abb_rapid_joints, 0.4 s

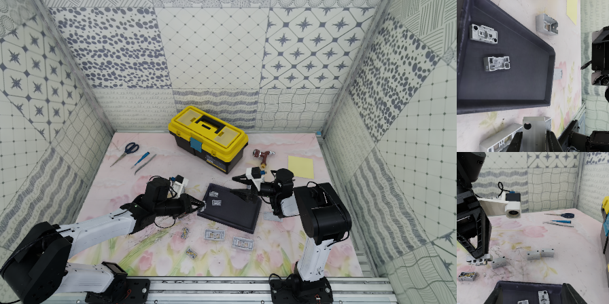R joints 9 106 34 68 -71 -3, 326 -86 155, 16 99 -1, 99 -16 -2, 48. L joints -32 77 34 6 29 -51, 258 45 120, 31 -79 -53, -7 -57 82, 20. Camera -109 -63 886, 63 0 -77, 0 -100 0
T_ROB_R: MoveAbsJ [9.0,106.1,34.4,67.5,-70.8,-3.5], vmax, fine, tool0;
T_ROB_R: g_MoveTo 48.3;
T_ROB_L: MoveAbsJ [-32.2,77.4,33.7,6.0,28.7,-51.4], vmax, fine, tool0;
T_ROB_L: g_MoveTo 19.5;

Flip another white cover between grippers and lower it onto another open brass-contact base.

T_ROB_R: MoveAbsJ [8.9,105.5,34.5,67.2,-71.4,-3.9], vmax, fine, tool0;
T_ROB_R: g_MoveTo 48.4;
T_ROB_L: MoveAbsJ [-39.7,74.9,40.5,-20.2,10.9,-40.5], vmax, fine, tool0;
T_ROB_L: g_MoveTo 7.7;
